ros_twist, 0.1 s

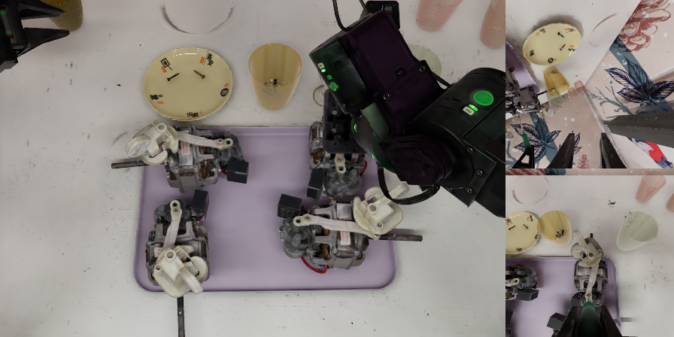R 318 -127 228, 64 -1 -77, -1 -100 0, 19. L 456 250 223, 50 -68 -54, 85 25 47, 22. Camera -2 1 728, 44 -1 -90, -1 -100 0

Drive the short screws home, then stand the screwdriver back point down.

right_twist: {linear: {x: -0.015, y: -0.010, z: 0.037}, angular: {x: -0.09, y: 0.15, z: 0.13}}
right_gripper: {position: 0.000}
left_twist: {linear: {x: 0.000, y: 0.000, z: 0.000}, angular: {x: 0.00, y: 0.00, z: 0.00}}
left_gripper: {position: 0.022}
